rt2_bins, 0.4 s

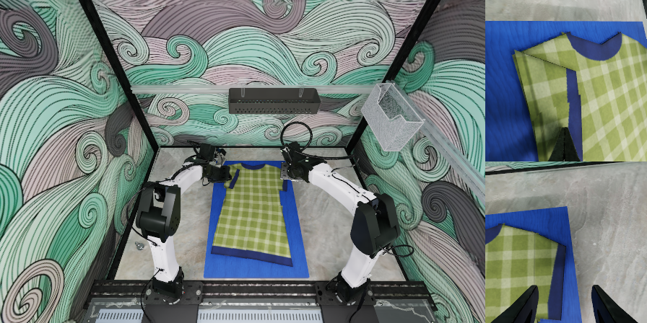R 428 -148 176, 58 -7 -81, -11 -99 0, 54. L 437 118 124, 33 -57 -75, -29 -82 49, 0. Camera -135 57 899, 65 0 -76, 0 -100 0

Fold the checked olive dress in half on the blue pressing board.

0 122 133 105 124 104 119 108 128 128 128 128 128 128 255
